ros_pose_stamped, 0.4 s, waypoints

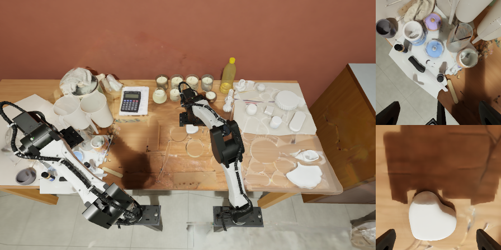R 436 -27 47, 18 1 -98, 3 -100 0, 93. L 187 450 281, 30 35 -88, 76 -66 0, 93. Camera -110 -14 948, 51 2 -86, 2 -100 -1
right_pose: {position: {x: 0.4362, y: -0.0269, z: 0.0467}, orientation: {x: -0.996, y: -0.012, z: -0.091, w: 0.003}}
right_gripper: {position: 0.0929}
left_pose: {position: {x: 0.1873, y: 0.4496, z: 0.2814}, orientation: {x: -0.883, y: -0.402, z: -0.218, w: 0.101}}
left_gripper: {position: 0.0931}

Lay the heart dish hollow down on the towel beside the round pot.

right_pose: {position: {x: 0.4352, y: -0.0227, z: 0.0167}, orientation: {x: -0.997, y: -0.018, z: -0.077, w: -0.004}}
right_gripper: {position: 0.0940}
left_pose: {position: {x: 0.1872, y: 0.4498, z: 0.2814}, orientation: {x: -0.884, y: -0.402, z: -0.217, w: 0.101}}
left_gripper: {position: 0.0940}
